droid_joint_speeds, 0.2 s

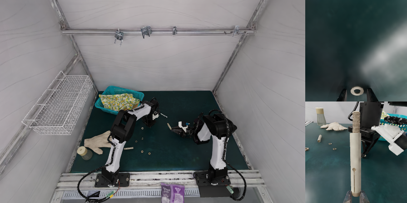R joints 9 123 30 76 -71 -20, 304 -89 58, 15 98 -10, 99 -15 6, 10. L joints -31 128 97 -59 -1 14, 362 85 13, 0 1 -100, -71 -71 0, 25. Camera -126 68 882, 65 -2 -76, -2 -100 1

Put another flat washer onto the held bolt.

[0.00, 0.00, 0.00, 0.00, 0.00, 0.00, 1.00, 0.00, -0.04, 0.04, -0.07, 0.06, -0.02, 1.00]
